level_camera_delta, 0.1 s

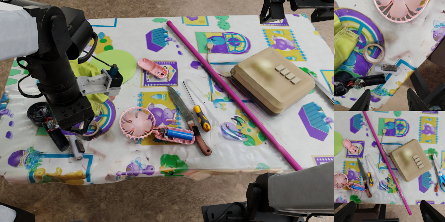R 231 248 386, -4 89 46, 99 0 10, 95. L -169 464 292, 2 100 -2, 55 -2 -83, 53. Camera 570, 5 82 58, 100 -6 0

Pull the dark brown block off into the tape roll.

L505528496496512502499
